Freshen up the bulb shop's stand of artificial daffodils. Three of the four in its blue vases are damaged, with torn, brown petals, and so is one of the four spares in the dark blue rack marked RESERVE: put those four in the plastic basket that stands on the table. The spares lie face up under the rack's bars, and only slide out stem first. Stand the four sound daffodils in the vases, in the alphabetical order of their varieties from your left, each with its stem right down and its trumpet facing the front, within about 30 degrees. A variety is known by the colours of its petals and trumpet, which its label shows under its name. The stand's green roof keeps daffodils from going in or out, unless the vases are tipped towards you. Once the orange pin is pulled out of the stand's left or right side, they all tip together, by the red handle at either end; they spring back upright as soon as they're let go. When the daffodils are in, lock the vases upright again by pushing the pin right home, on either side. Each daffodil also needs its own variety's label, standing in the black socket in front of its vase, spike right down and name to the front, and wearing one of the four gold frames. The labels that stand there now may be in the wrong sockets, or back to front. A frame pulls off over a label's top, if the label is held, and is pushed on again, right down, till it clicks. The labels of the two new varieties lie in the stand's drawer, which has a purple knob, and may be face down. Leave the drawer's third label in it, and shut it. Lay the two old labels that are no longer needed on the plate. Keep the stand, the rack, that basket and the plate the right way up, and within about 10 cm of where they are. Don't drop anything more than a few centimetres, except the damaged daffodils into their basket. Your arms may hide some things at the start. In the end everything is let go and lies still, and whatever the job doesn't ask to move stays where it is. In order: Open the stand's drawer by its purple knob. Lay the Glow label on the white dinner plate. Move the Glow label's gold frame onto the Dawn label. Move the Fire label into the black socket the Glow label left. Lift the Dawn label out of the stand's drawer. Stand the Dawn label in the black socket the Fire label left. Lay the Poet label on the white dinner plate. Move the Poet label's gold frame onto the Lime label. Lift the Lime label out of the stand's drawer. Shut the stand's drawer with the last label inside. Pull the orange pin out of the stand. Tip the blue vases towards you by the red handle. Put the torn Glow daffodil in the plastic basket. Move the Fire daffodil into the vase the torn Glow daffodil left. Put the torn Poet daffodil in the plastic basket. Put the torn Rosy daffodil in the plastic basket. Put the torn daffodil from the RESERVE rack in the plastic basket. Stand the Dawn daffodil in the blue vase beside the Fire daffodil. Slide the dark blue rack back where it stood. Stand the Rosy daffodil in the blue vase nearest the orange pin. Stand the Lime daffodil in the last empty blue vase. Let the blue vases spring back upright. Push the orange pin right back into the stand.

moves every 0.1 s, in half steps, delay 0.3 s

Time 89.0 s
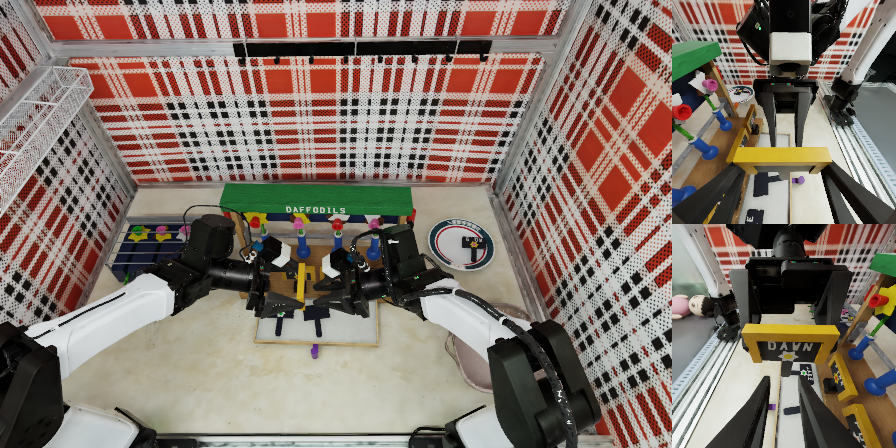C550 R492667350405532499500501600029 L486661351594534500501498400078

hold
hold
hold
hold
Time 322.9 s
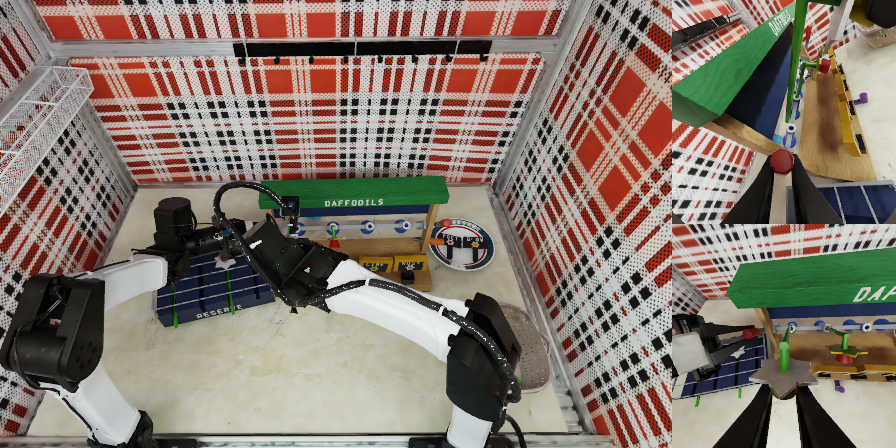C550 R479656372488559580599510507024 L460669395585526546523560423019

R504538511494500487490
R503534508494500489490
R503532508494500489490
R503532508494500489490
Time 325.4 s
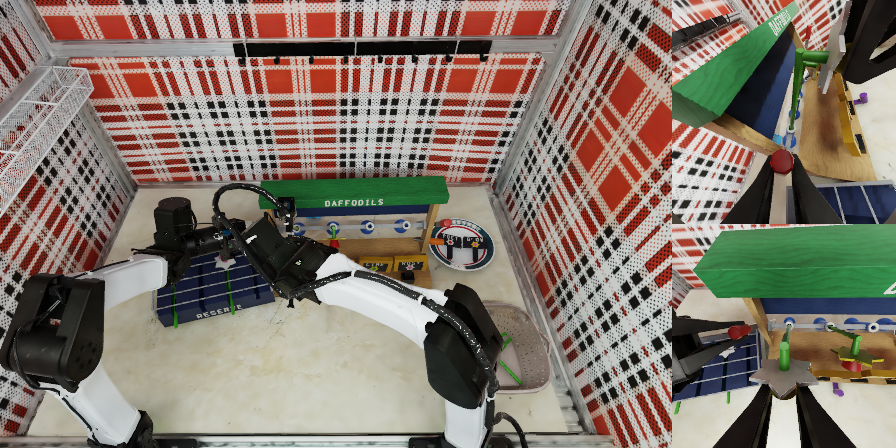C550 R478663377493563577600504507024 L460669395585526546523560423019

hold
R500504502
R503510506502500502490
R503512508
R502518510503498504490
R502520510
R502518510
R502518510
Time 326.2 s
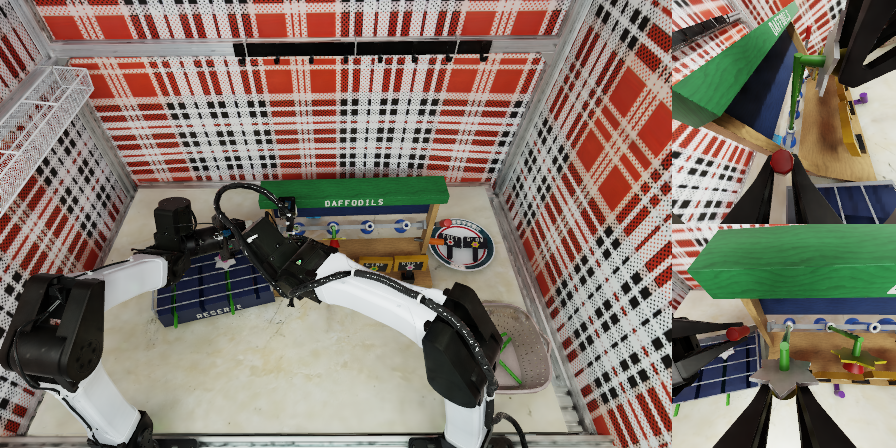C550 R479664378492563577600505506024 L460669395585526546523560423019

R500518510
R500522510
R500524512
R500524512
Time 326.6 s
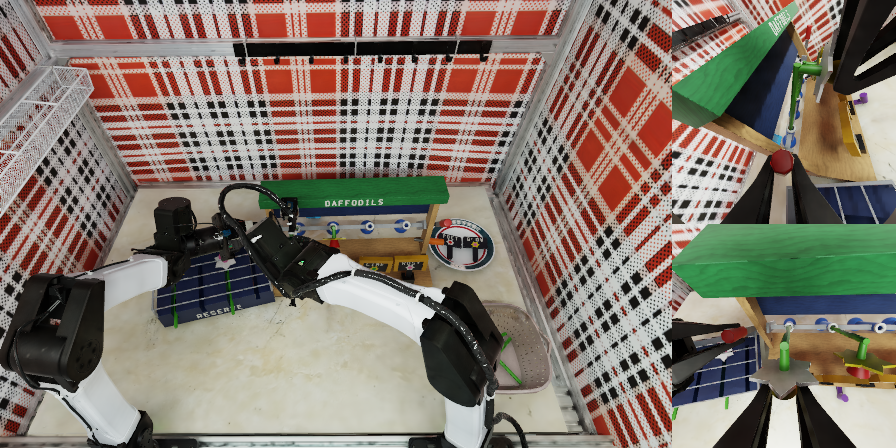C550 R479665379491563577600506506024 L460669395585526546523560423019

R500522512
R500522512
R500524512
R500524512
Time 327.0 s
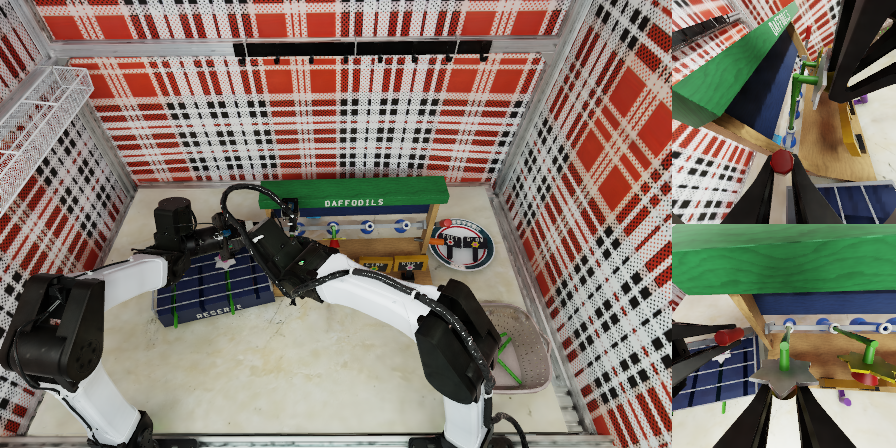C550 R479668381491563577600506506024 L460669395585526546523560423019

R500524512
R500524512
R500522510
R501518508
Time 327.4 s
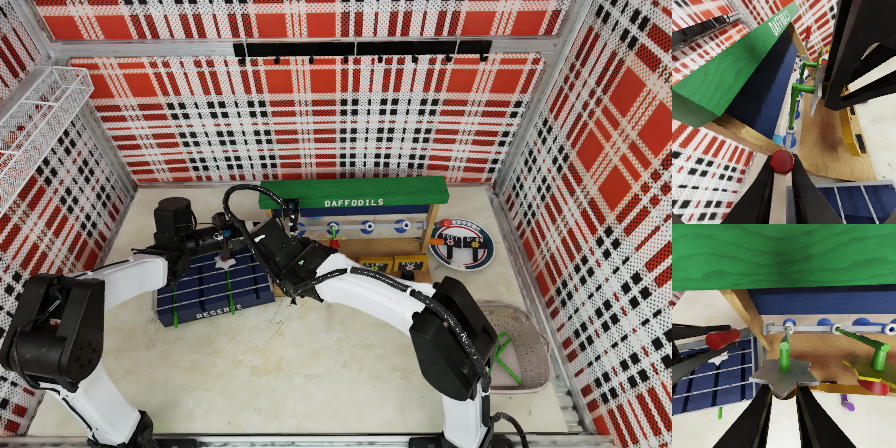C550 R479670382491563577600506506024 L460669395585526546523560423019

R501514504
R500510502
R500510500
R500510500
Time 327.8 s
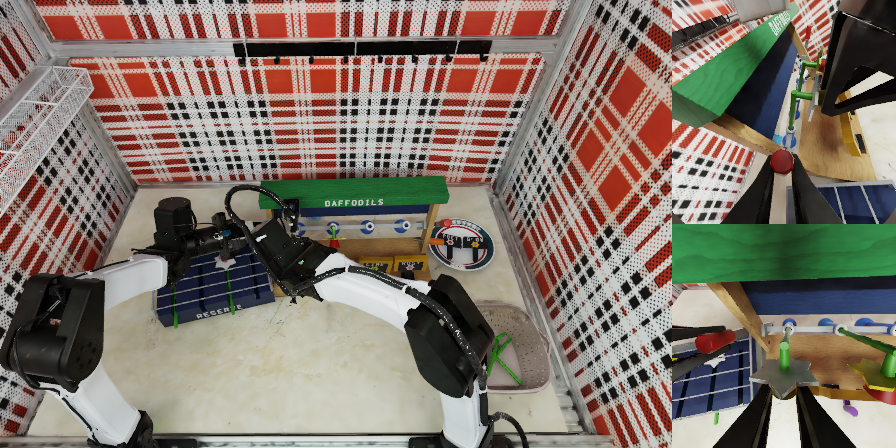C550 R479672384491563577600506506024 L460669395585526546523560423019

R500510500
R500508500
hold
hold
hold
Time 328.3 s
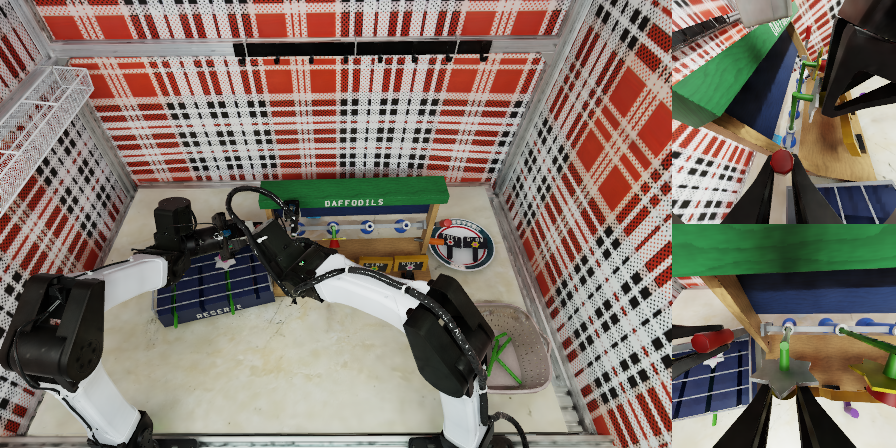C550 R479673384491562578600506507024 L460669395585526546523560423019

hold
hold
R502500500500500500517
R502500500500500500517
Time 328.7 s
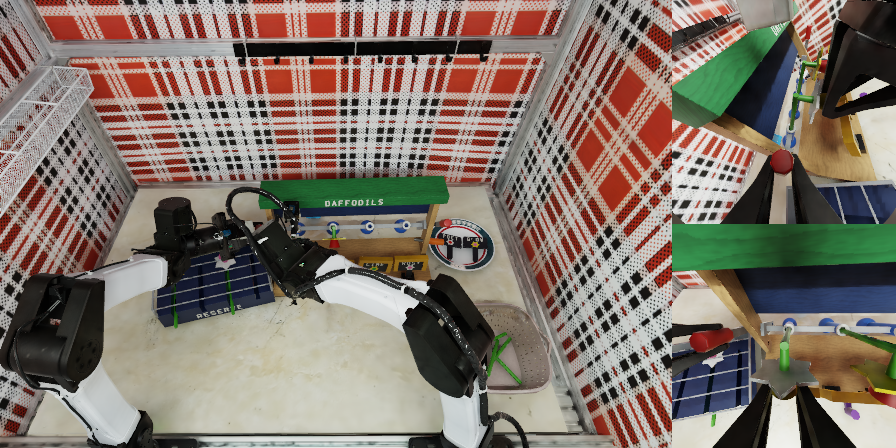C550 R479673384491562578600506507024 L460669395585526546523560423019

R500500500500500500515
R500498500
hold
hold
R499496482
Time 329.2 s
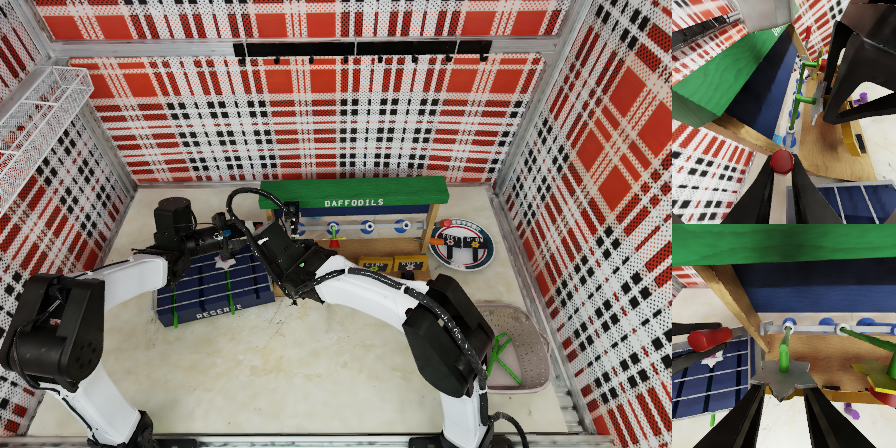C550 R479673384491562578600505507039 L460669395585526546523560423019

R495494462
R497488436497500507505
R497474415497502517505
R502436420490506538500
R508410440484512558500
R510398450476514571500
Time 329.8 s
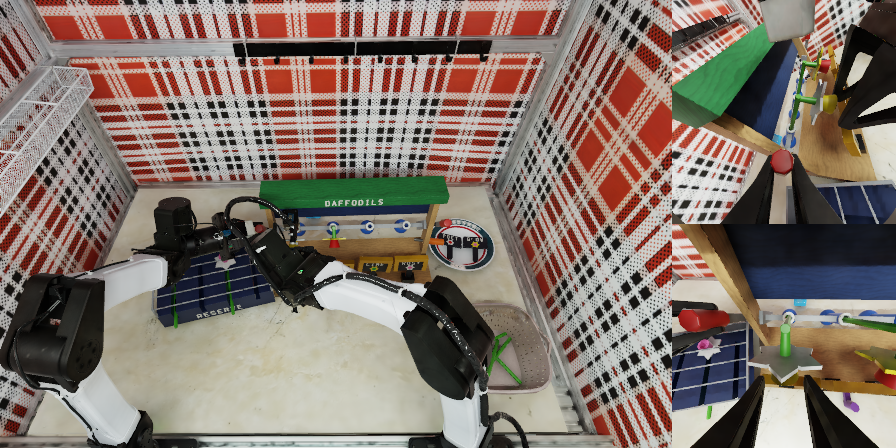C550 R478676377490565576600505509044 L460669395585526546523560423019

R509402446469514577500
R509406437463512578500
R508408430458510576500
R511404421455506577500 L497496509487498498490
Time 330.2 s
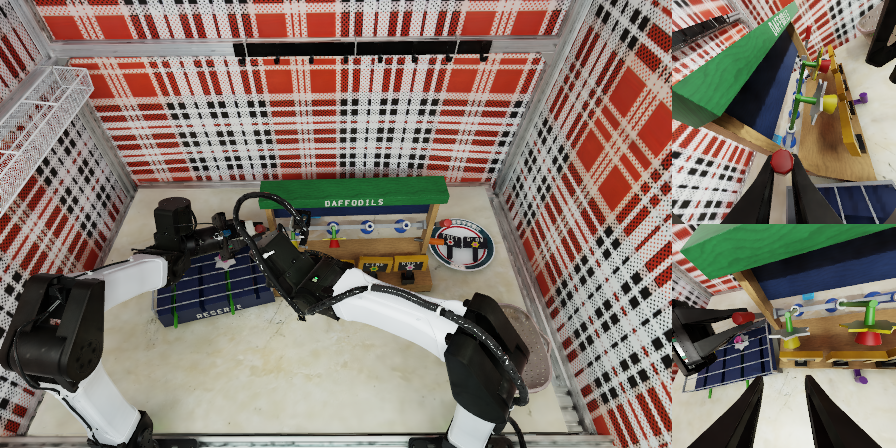C550 R479663369475564572594534502044 L460669395585526546523560423019

R512400415450506576500 L495492515473498499490
R516396408448504576500 L496490521463498498490
R519392401446502574500 L498490523457498499490
R526396392443500571500 L498490523457498499490
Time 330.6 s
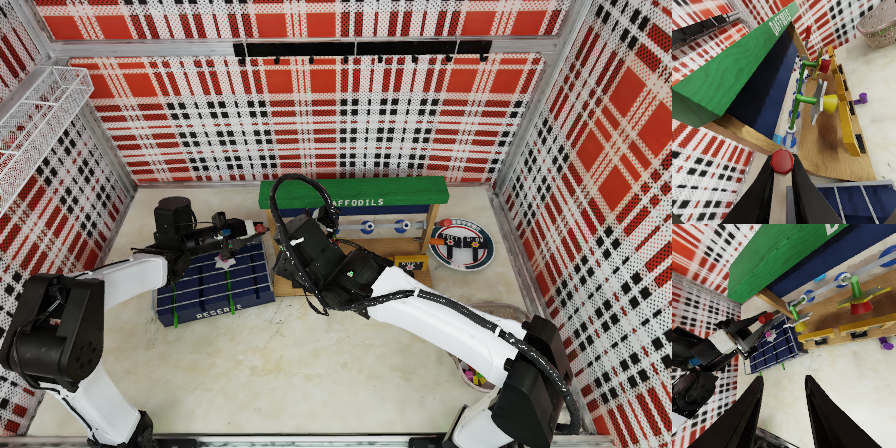C550 R482648359453564561573567486044 L460669395585529544523554419019

R531396385441498569500 L496492525457496499490
R535400376438496566500 L496494525457496499490
R539404373436492564500 L497494527458496501490
R526432404451492545500 L497496519470496501490
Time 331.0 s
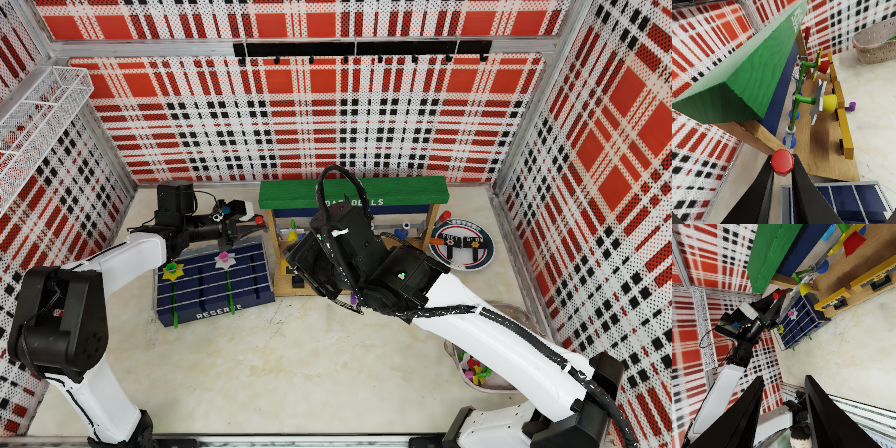C550 R486635347435558549549581469044 L460667398586536537523537410019

R514460439468494526500 L496500513484496501490
R500484465480494512500 L495500507496496503490
R499494480487496506500 L495500507496496503490
R499490484491496506500 L495500507496494503490
